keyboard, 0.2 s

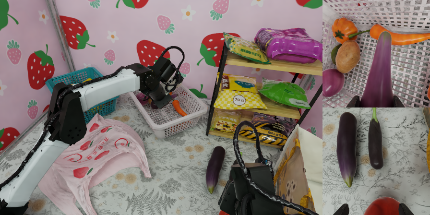R 202 504 248, 19 75 64, 88 16 -45, 56. L 4 495 655, 20 79 58, 61 37 -71, 36. Camera 615, 0 63 78, 100 0 0

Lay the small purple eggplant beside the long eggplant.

L> d10 r7 s27 k1 q2 x12
